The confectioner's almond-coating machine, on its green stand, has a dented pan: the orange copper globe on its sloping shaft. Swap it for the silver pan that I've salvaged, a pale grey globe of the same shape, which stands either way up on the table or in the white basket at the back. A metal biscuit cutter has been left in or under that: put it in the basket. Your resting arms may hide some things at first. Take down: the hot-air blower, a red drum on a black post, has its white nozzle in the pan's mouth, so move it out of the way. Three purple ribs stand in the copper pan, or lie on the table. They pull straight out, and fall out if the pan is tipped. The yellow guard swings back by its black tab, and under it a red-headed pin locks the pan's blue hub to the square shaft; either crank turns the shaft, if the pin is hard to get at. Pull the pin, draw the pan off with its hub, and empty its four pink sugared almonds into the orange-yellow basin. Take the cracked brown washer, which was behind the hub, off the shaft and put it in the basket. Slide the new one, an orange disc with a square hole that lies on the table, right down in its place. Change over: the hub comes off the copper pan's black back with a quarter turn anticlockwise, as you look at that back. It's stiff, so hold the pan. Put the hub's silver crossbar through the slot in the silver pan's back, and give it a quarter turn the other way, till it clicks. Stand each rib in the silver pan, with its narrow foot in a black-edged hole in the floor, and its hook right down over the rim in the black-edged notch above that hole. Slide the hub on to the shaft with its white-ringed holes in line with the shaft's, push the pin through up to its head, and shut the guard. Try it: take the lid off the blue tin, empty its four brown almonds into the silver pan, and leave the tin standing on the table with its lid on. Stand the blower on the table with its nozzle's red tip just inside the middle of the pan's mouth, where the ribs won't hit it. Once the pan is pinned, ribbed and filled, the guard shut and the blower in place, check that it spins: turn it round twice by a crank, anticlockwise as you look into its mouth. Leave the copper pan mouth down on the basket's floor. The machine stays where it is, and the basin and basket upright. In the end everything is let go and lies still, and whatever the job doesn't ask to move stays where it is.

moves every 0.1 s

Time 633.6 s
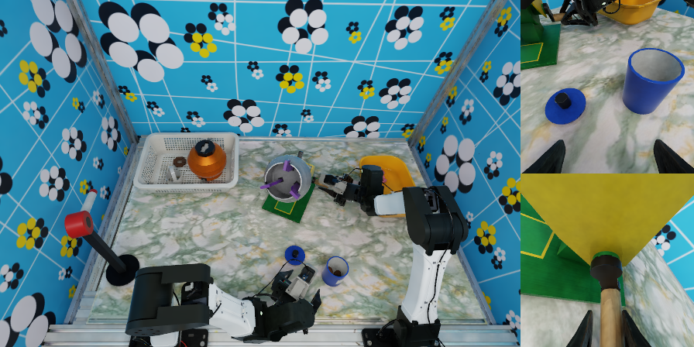C551 R558709405429542557537453580028 L536706317553547571579503439085

L565476496530498474500
L550474504522496478500
L532467505514496482500
L512468503507498487500
L507481501504499493500
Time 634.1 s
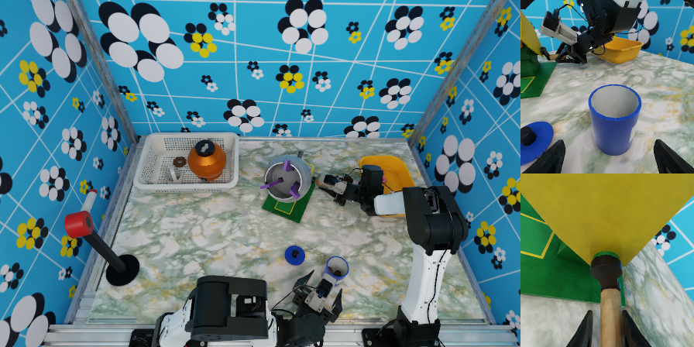C551 R558709405429542557537453580028 L551703317558517580581502441085

L506489501502501497500
L506492501502502499500
L506493501
L507493500
L507494499501503499500
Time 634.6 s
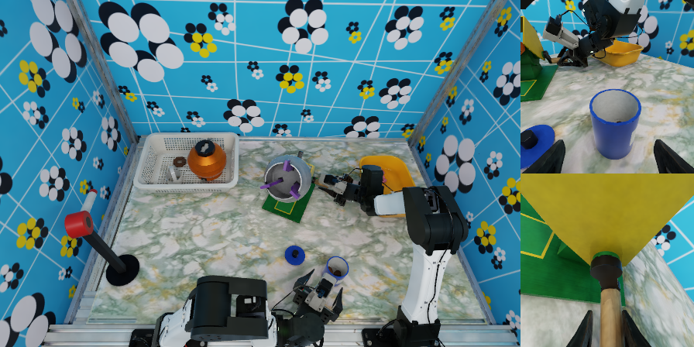C551 R558709405429542557537453580028 L551702317557515580581502442085

L507494499501503499500
L507494499501503498500
L507495499500503499500
L507495499
L507496499
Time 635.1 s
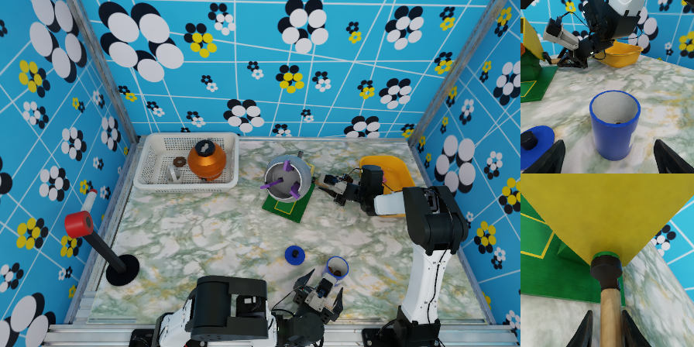C551 R558709405429542557537453580028 L551701317558515580581502442085

L507496498
L507496499
L507496499
L507496499
L507496499
L507496499
L506496499
L505497499
L502498500
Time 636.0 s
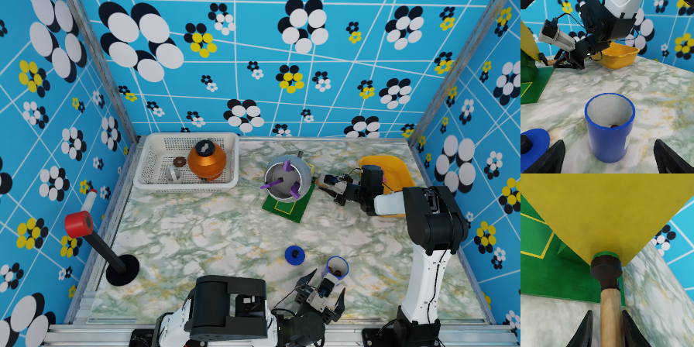C551 R558709405429542557537453580028 L552701316559515579580501440085

hold
hold
L506505507501500502500
L511511514501499503500
L515513519501499503500
L515519519500500505500
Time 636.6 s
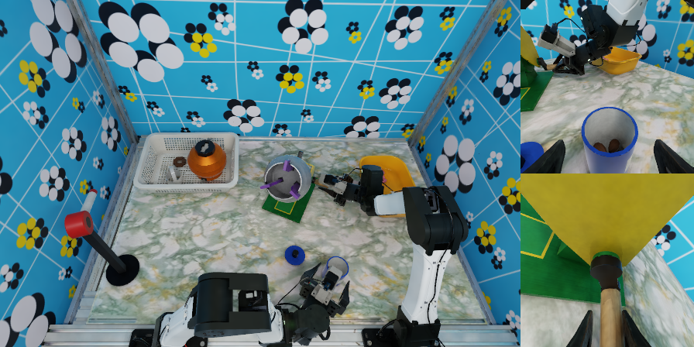C551 R558709405429542557537453580028 L556699321558513580581499441085

L510521511500501506500
L508519508500502505500
L508518507500502504500
L507518507500502504500
L507517508500501504500
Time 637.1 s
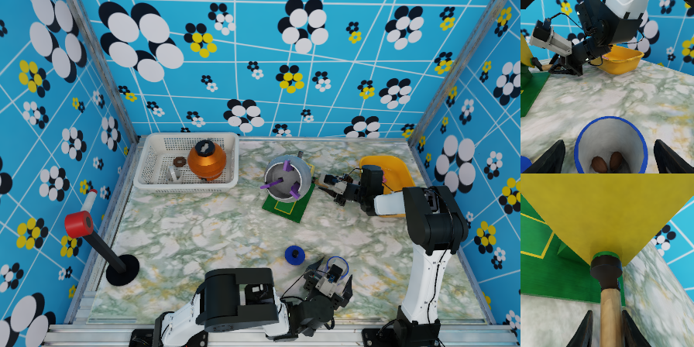C551 R558709405429542557537453580028 L559701325558514580581500441085

L505516505500501504500
L504516502500501504500
L501517500500501504500
L500517500500501504500
L500517500499501504500
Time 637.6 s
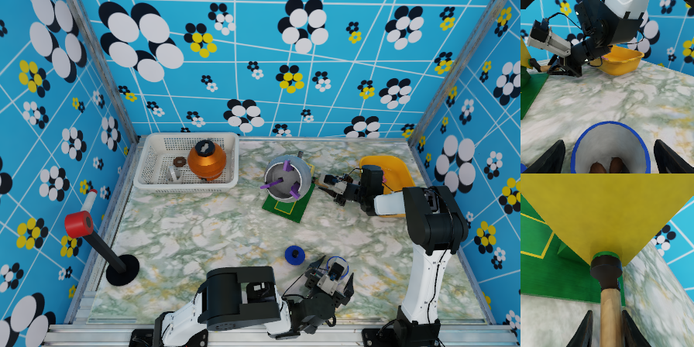C551 R558709405429542557537453580028 L560701326559513580581501441085

L500511500499501502500
L499507500499501501500
L499507500
L499507500
L498507500
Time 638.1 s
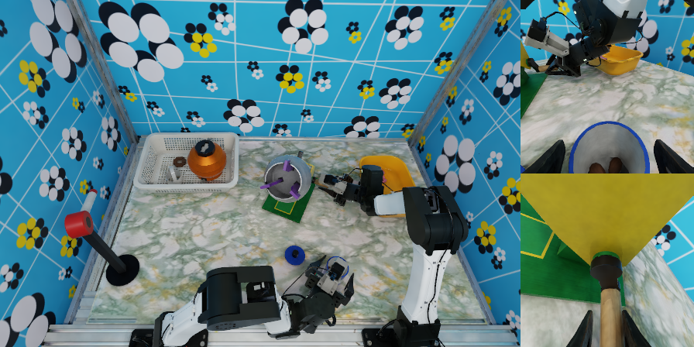C551 R558709405429542557537453580028 L560701326559514579580500440085

L498507500
L498507500
L498507500
L498507500
L498506500
L498506500
L498506499
L498506499
L498506500
L499506499
L499505499
L499506500
L499505499
L499505499
L499506499
L499506499
L499505499
L499505499
L499506499
L499506499
L499506499
L499505499
L499506499
L499505499
L499505499
L499505499
L499505499
L499505499
L499505499
L499505499
L500504500
L500502500
hold
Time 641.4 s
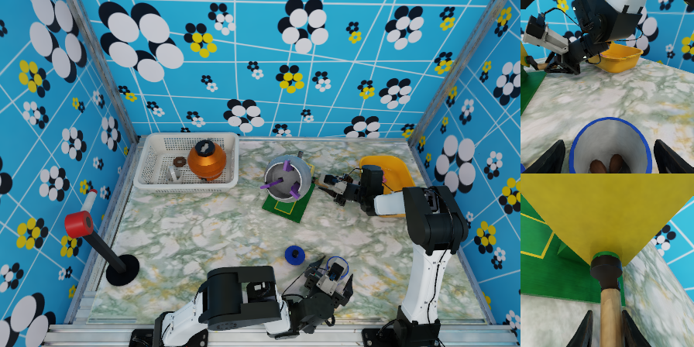C551 R558709405429542557537453580028 L560702326560515579580501440085

hold
L502501499501499500469
L504501498501498499469
L504487498501498499483
L503474500501498500493
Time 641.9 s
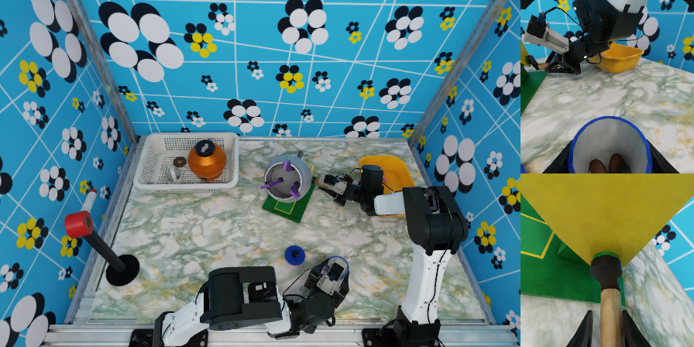C551 R558709405429542557537453580028 L560703327559514579580501440062

L500459503499498499493
L498444507497496497492
L494432514491493491490
L491432518486491488490
L485440524482489488490
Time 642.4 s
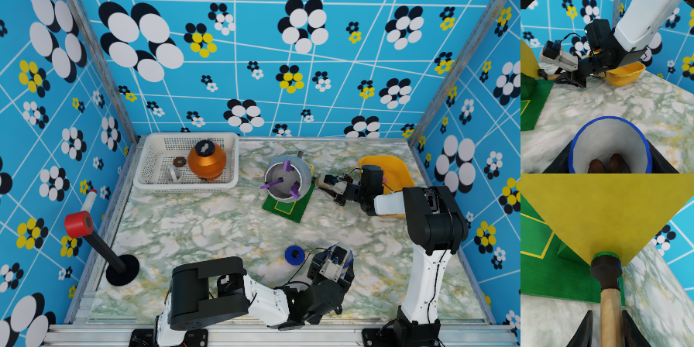C551 R558709405429542557537453580028 L558684330556519581583491445062

L481451525479488490490
L480459523478489491490
L479462520477489491490
L477462519477489491490
L476461518476489490490
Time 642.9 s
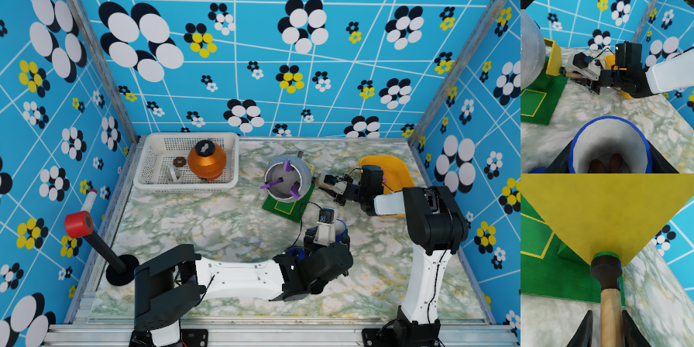C551 R558709405429542557537453580028 L552669341546535582588469463062

L474459518476489490490
L473459517477489489490
L472462515477489490490
L472465514477489490490
L471466514476489490490
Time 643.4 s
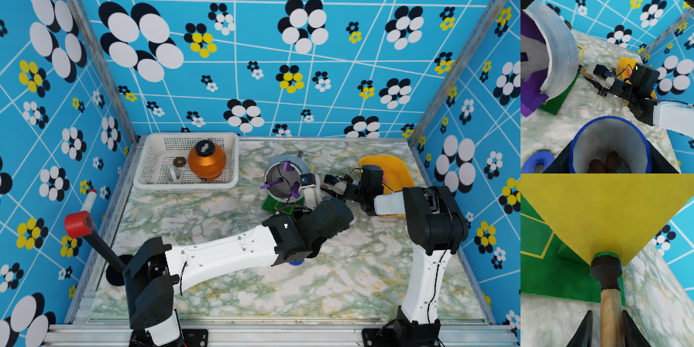C551 R558709405429542557537453580028 L544656350540552576586451489062

L471467515477489490490
L471474515476489491490
L472484516476489492490
L473495516475490493490
L472499515475491492490
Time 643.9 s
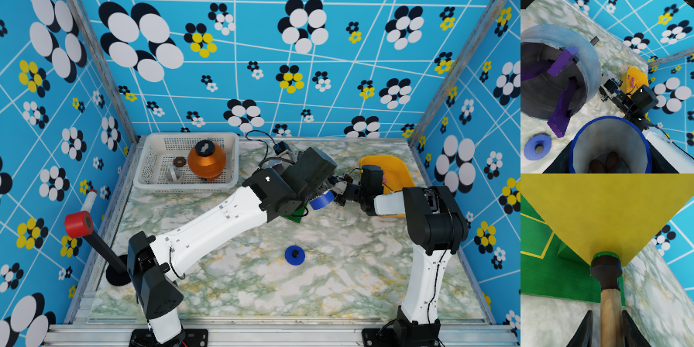C551 R558709405429542557537453580028 L534646361536566566578440518062

L476503514475493490490
L480506512477495488490
L489503505478501485490
L496498498480505483490
L502489494482508480490
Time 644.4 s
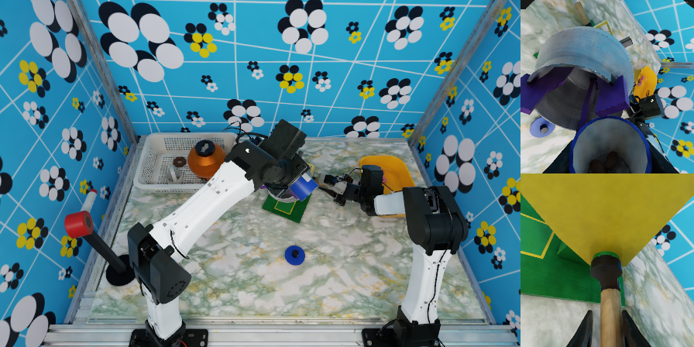C551 R558709405429542557537453580028 L525650368542577547567438541062

L504483493483509478490
L505482494484509479490
L505483495485508480490
L506485494487507483490
L506487493489507485490
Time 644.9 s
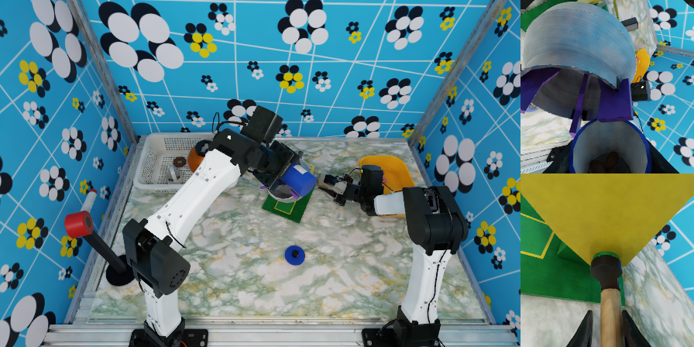C551 R558709405429542557537453580028 L524649369561574529556434551062

L505486494490506486490
L504485495491506487490
L503484497491505487490
L503485497491505487490
L503485496491505487490
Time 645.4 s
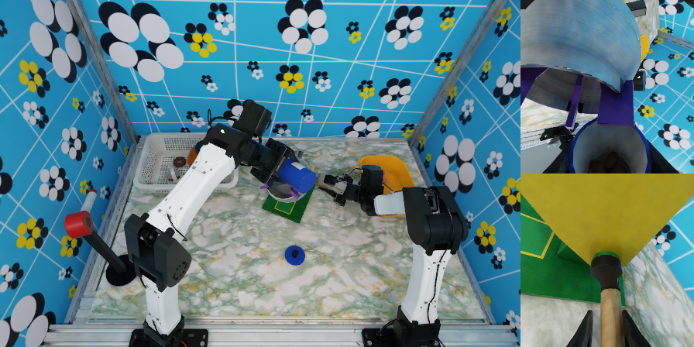C551 R558709405429542557537453580028 L524648370571568517549435558062

L503486496491505488490
L503485496491505488490
L502485496490505488490
L501486496490505488490
L501486496490505488490
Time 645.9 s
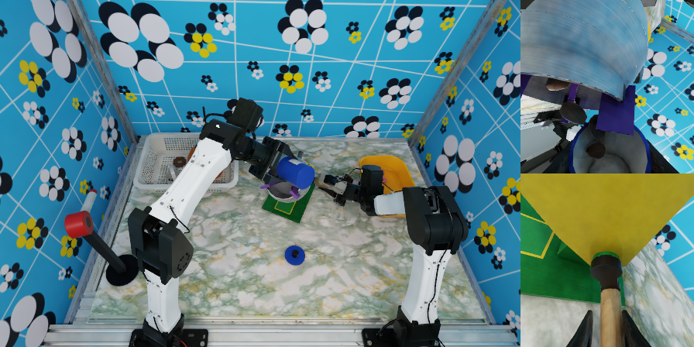C551 R558709405429542557537453580028 L523648371579562507543437565062

L502486495490505488490
L502486495489504487490
L502485495489504487490
L501486496489504488490
L502487497489505488490
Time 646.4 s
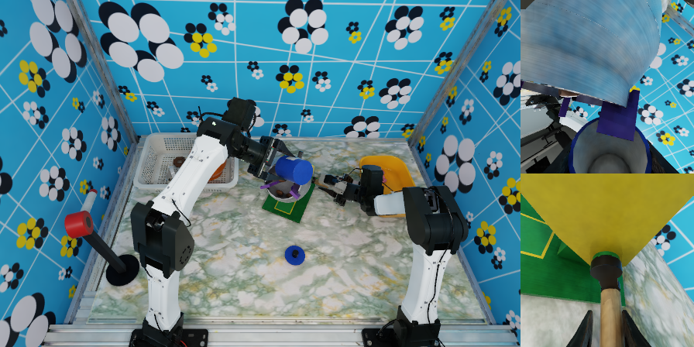C551 R558709405429542557537453580028 L523648372585553498538442572062

L502488497489505488490
L501487495489504489490
L501486494490504489490
L501485494493503491490
L501486494496503493490
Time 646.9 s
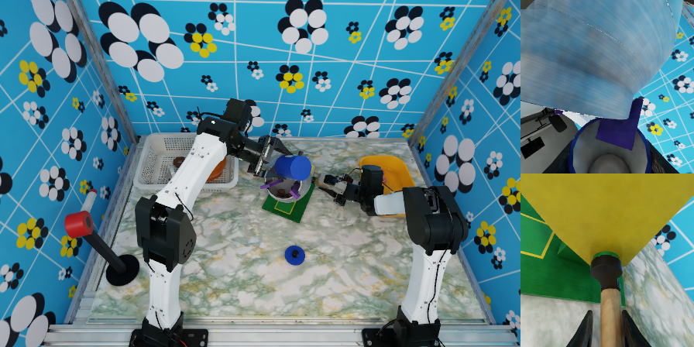C551 R558709405429542557537453580028 L523648373589545491534447577062

L501487494498503495490
L501488495498502496490
L500488494499502496490
L499487493499502495490
L499487493499502495490
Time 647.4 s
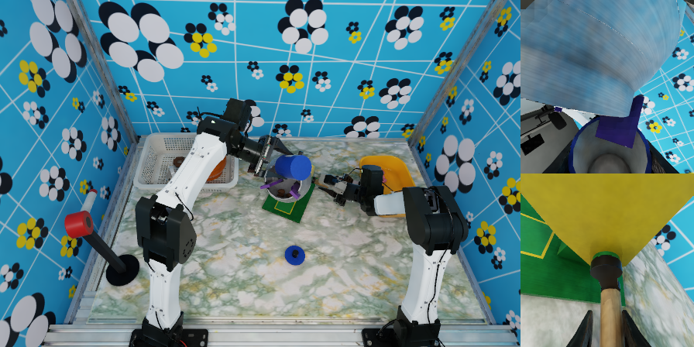C551 R558709405429542557537453580028 L523647373590543490534447578062

L499487493499502495490
L499487493500502496490
L500487493500502496490
L499487494500502496490
L500487493500502496490
L500487493500502496490
L500488494500502496490
L499488494500502496490
L499488494500502496490
L500488494500502497490
L500488494500502497490
L500488494500502497490
L500488494500502497490
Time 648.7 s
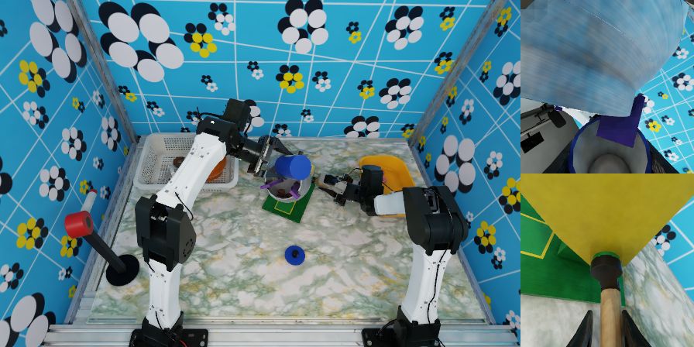C551 R558709405429542557537453580028 L523647373590542489534448578062

L500488494500502497490
L500488495501502497490
L500491496501501497490
L500495497
L499496498
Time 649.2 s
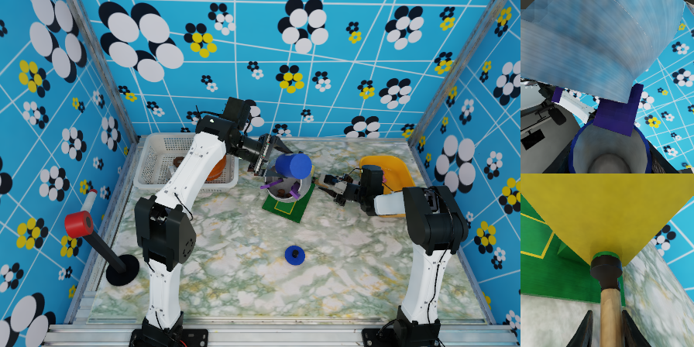C551 R558709405429542557537453580028 L523645372591540488534447578062

L499497498
L499497498
L499497498
L499497498
L499497498
L499496498
L499494498
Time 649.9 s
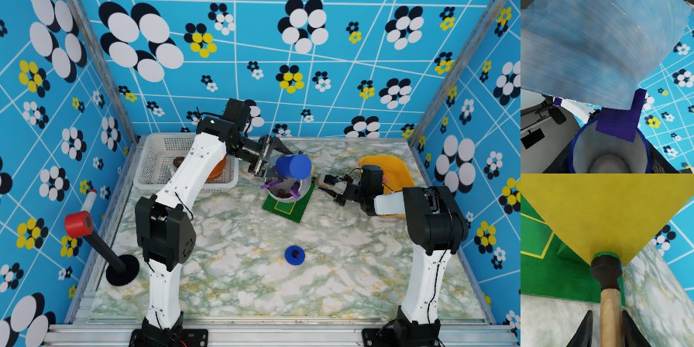C551 R558709405429542557537453580028 L523646372591540488534448578062

L499493498
L499494497
L500494494508500504490
L500494491515500509490
L501495489521498514490
L502497489525497517490
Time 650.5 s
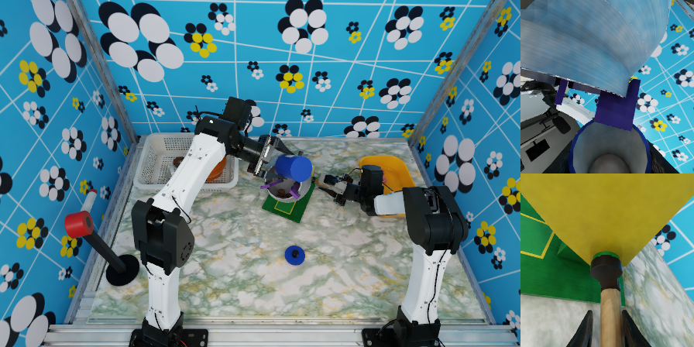C551 R558709405429542557537453580028 L523644370588547493537442572062

L503500491526496519490
L502504497526494520490
L505505497526496520490
L508504494526498520490
L513499494527502518490
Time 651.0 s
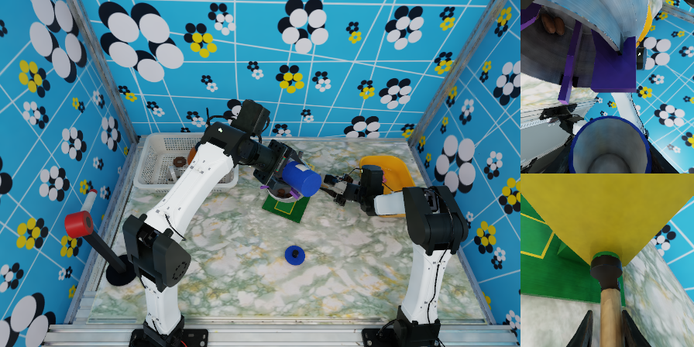C551 R558709405429542557537453580028 L527644363577563507550433555062

L515494496528504516490
L515492503530505514490
L516492508531506512490
L516501509531506512490
L517507509531507512490
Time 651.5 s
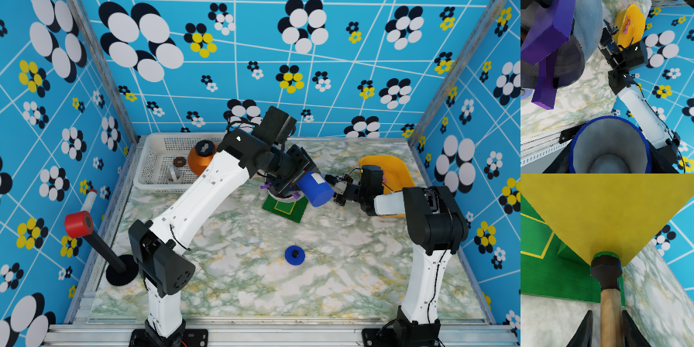C551 R558709405429542557537453580028 L535644359569570518564429528062

L518512507532507511490
L517512505533506510490
L517507504535506508490
L518501505537506505490
L518500505538505504490
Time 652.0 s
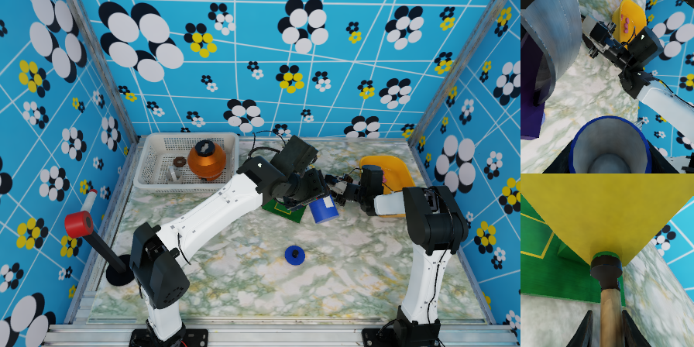C551 R558709405429542557537453580028 L542656354563572529575434498062

L518501504538505503490
L519502503538504502490
L519501503538504501490
L518500502539503501490
L518498500539503500490
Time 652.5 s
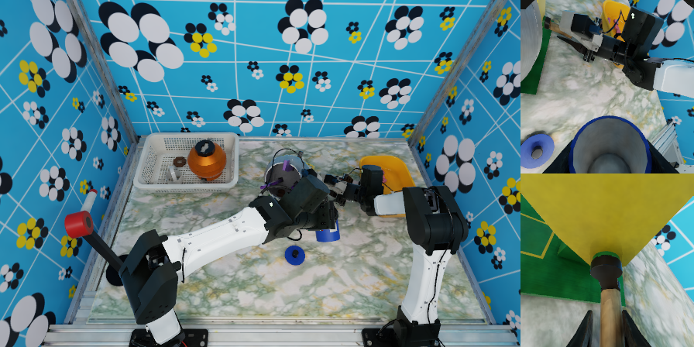C551 R558709405429542557537453580028 L548668347563565543578447467062

L517496499539502499490
L516495497539502498490
L515496496539501498490
L515497495539501498490
L515497494538500497490
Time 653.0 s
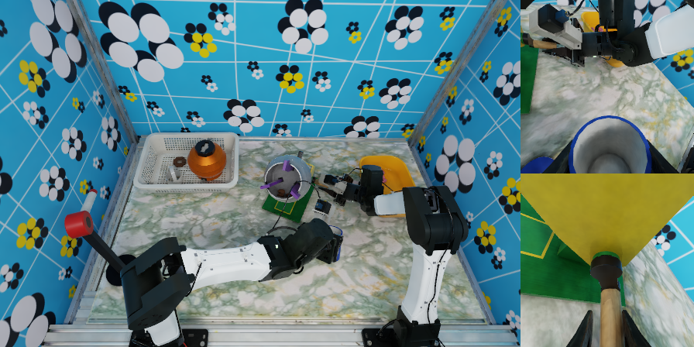C551 R558709405429542557537453580028 L553679339566550556574468442062

L515499493538500497490
L513507491536499498490
L511513488536499499490
L508502495527497497490
L506501497525496496490
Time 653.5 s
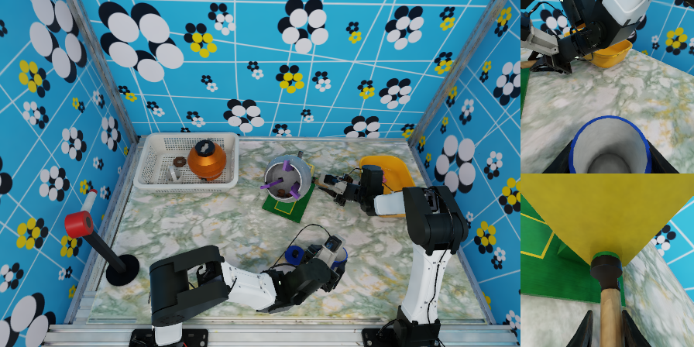C551 R558709405429542557537453580028 L557691331570533563569493428062

L505502497523496495490
L503505498520496495490
L500513498514496497490
L499511503510495496490
L498510506507494494490
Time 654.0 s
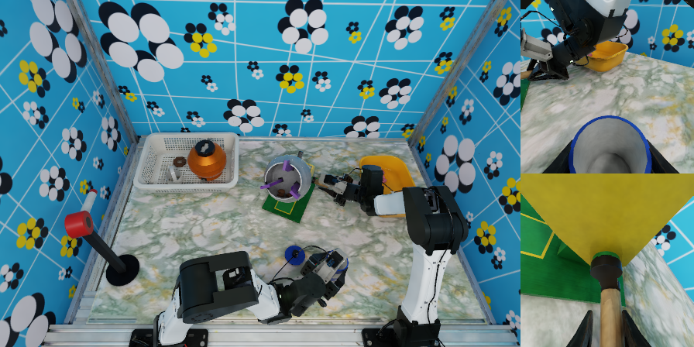C551 R558709405429542557537453580028 L559698329572522566567504426062

L498516505506494495490
L496516504505494496490
L496512503504495497490
L495507503503495498490
L495507502503495500490
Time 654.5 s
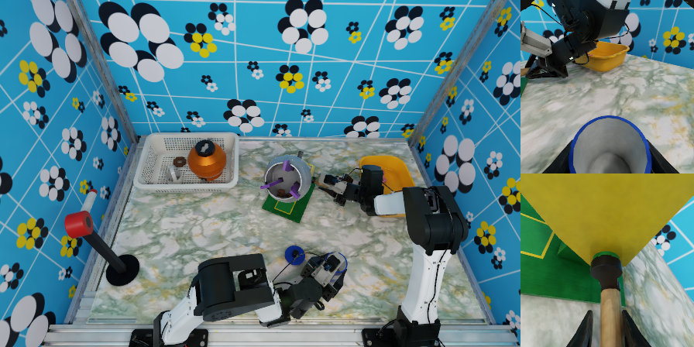C551 R558709405429542557537453580028 L560702329572517567568503427062

L495507502502495501525
L494507502502495501525
L495507502502495501516
L495507502502495501500
L495507502502495502500
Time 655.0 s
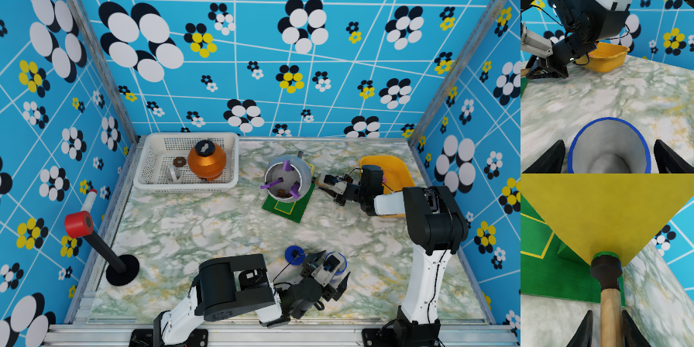C551 R558709405429542557537453580028 L560702329572517568568502427085

L495507502502496502500
L488500494502496502500
L481492487501495502500
L475481481502495501500
L475467480502495499500
L482473490502494498500
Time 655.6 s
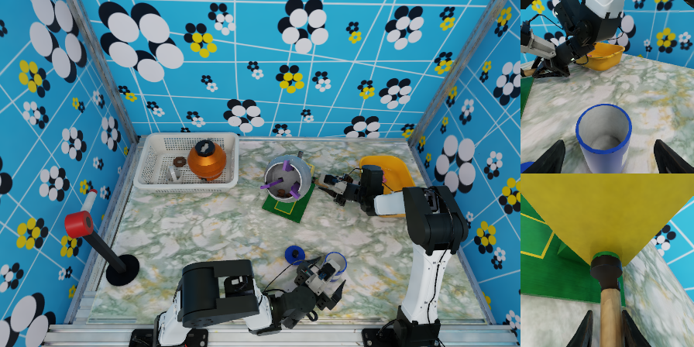C551 R558709405429542557537453580028 L554697322573517566567504426085

L487488498501493500500
L491503504501493502500
L492507504501494503500
L493502504500494499500
L493499504500494497500
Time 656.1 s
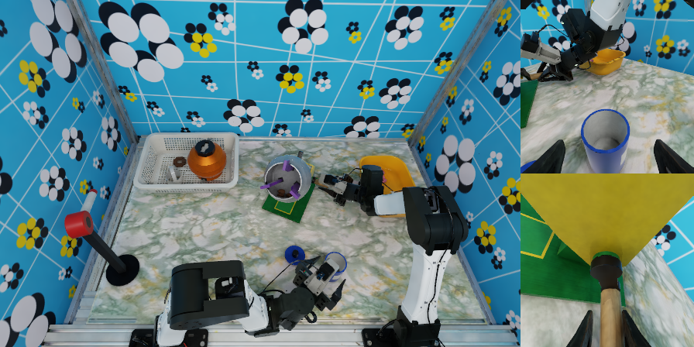C551 R558709405429542557537453580028 L553695322572516567568503427085

L493499504500494497500
L493498504500494497500
L494498504501494498500
L494499504501495498500
L494499504501495498500
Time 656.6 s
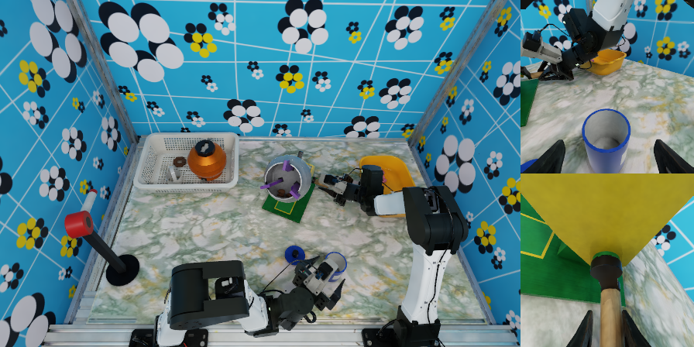C551 R558709405429542557537453580028 L552694322572516568568501427085

L494499504501495499500
L495499504501495499500
L495499504501495499500
L495499504501495499500
L495499503501495499500
L495499503501495499500
L496499503501495499500
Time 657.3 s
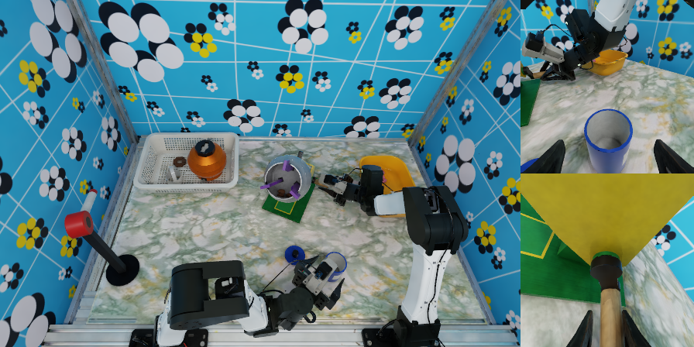C551 R558709405429542557537453580028 L552694322571516569569501428085

L496499503501496499500
L497499502501496499500
L497500502501497499500
L497500502501497499500
L497500501501497499500
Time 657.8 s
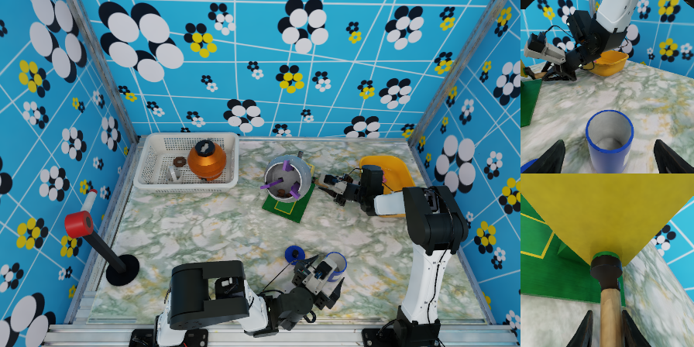C551 R558709405429542557537453580028 L552694322571515569570501428085

L497501501501497499500
L497501501501497500500
L497502501500497500500
L497502501500497500500
L497502501500497500500
L497502501501497500500
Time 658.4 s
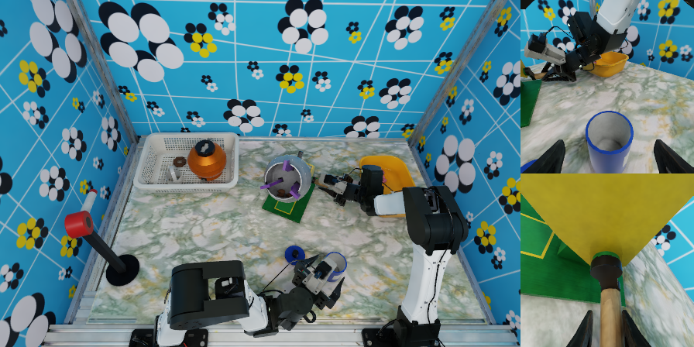C551 R558709405429542557537453580028 L552694322571515569570500429085

L497502501501497501500
L497502501501497501500
L490493508497497508494
L483484514493497515494
L473481522489500521478
L467487529487502525481
L459524528484504528474
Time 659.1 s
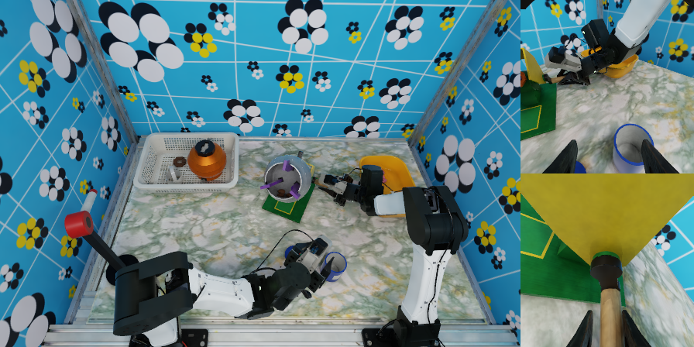C551 R558709405429542557537453580028 L544682331567528569571503430058

L454557521481506530483
L455578516482507523491
L459580513484507515500
L476554505491506507500
L496525500496505501500
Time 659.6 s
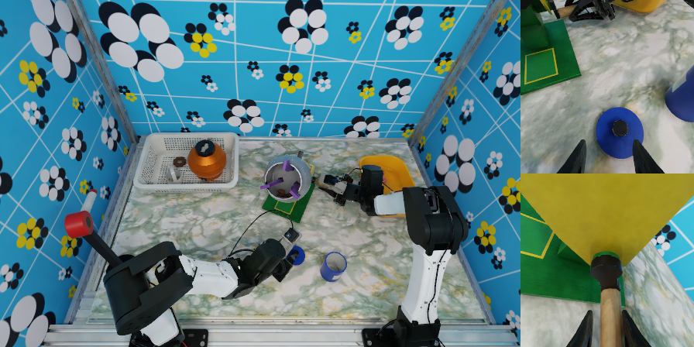C551 R558709405429542557537453580028 L526707339558558557569503427045

L508499499501505497500
L510492501503503496500
L508492500502503497500
L508490499502503496500
L506491499502502497500
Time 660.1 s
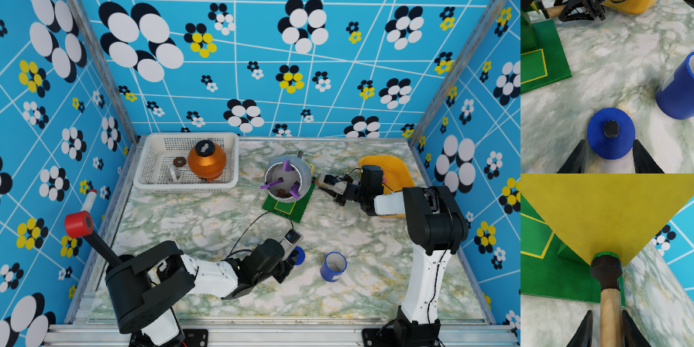C551 R558709405429542557537453580028 L528706338563556554565500424045

L506491501502501497500
L504491502503501498500
L504491503503500498500
L504491503503500498500
L504491503503500498500
L503491503503500498500
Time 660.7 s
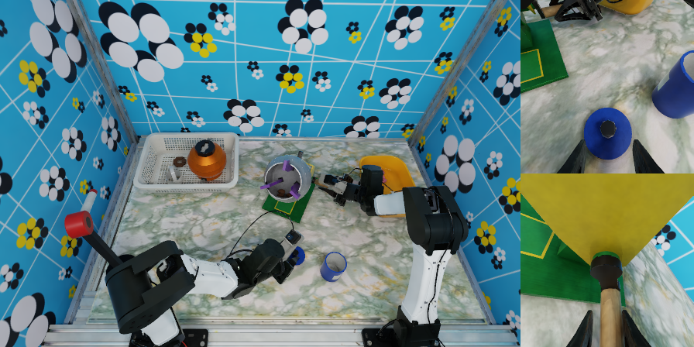C551 R558709405429542557537453580028 L528706337564556553564499423045

L503491503503500498500
L503491503503499498500
L503491503504499498500
L503492503504499498500
L503492504503499498500
L502492504503499498500
L502493504503499499500
L502493503503499499500
L502493503503499499500
L502493503503499499500
L502493503503499499500
L502493504503499499500
L502493504503499499500
L502493504503499499500
L502493503503499499500
L502493503503499499500
L502493504503499499500
L502493504503499499500
L507494509505499498500
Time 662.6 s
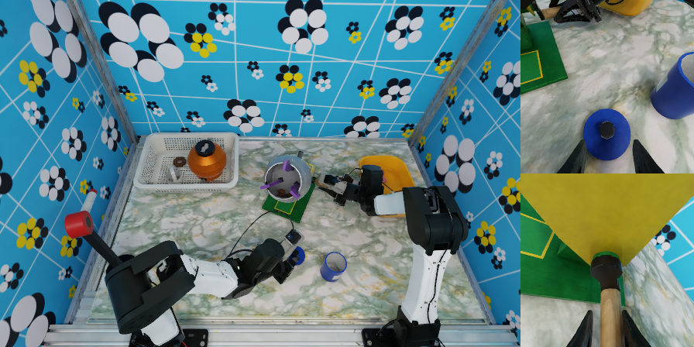C551 R558709405429542557537453580028 L529706337564556552564499423045

L513496513507498498500
L515502515507498498500
L513509515505498499500
L509506511504498499500
L508504511504498499500
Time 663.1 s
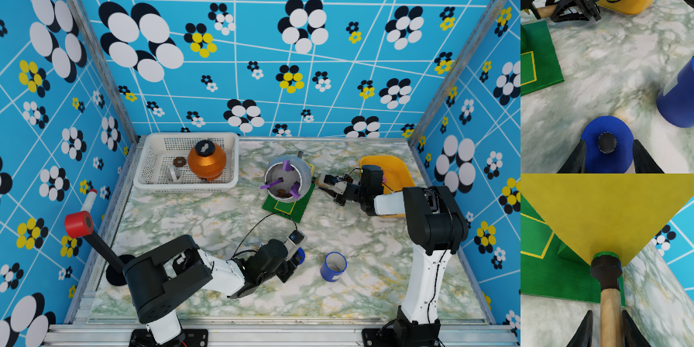C551 R558709405429542557537453580028 L531709340564555554564500423045

L510502510504499498500
L509504511504499499500
L507504508504499499500
L506501507504499499500
L505498507503499499500
